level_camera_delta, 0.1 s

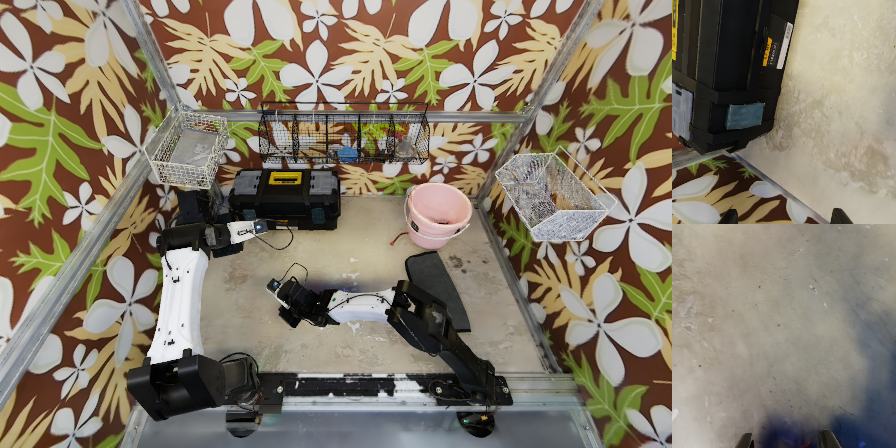R -161 859 348, -55 76 34, 53 0 85, 27. L -269 605 453, 12 76 64, 21 61 -76, 45. Camera 882, 0 78 63, 100 0 0

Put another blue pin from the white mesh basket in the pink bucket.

R502495500500500500501 L500500500500500500499
